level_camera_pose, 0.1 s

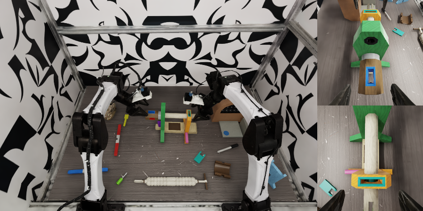R 173 714 536, -53 85 3, 3 -1 100, 80. L -65 699 546, 77 64 -3, -4 0 -100, 60. Camera 882, 0 78 63, 100 0 0
R543679384447585503503499600080 L484675387577564497496500400060

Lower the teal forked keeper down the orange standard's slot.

R543676379455589501494496600080
